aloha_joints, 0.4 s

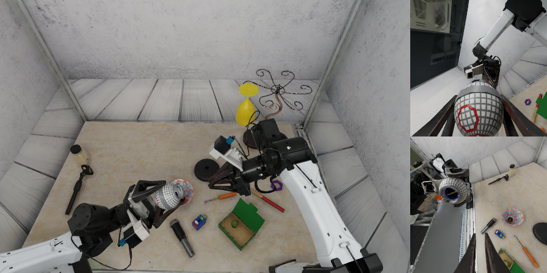R joints 18 77 89 -82 -60 -46, 187 -95 348, -9 88 -47, 95 -8 -32, 15. L joints -53 56 23 60 21 52, 140 18 368, 21 -88 42, -36 -47 -81, 64. Camera -131 -80 895, 66 2 -75, 2 -100 -1
[-0.919, 0.973, 0.394, 1.041, 0.372, 0.904, 0.67, 0.307, 1.344, 1.559, -1.436, -1.043, -0.800, 0.16]

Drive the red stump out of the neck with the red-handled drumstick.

[-0.909, 0.987, 0.369, 1.037, 0.389, 0.893, 0.56, 0.128, 1.313, 1.401, -1.379, -1.041, -0.981, 0.26]
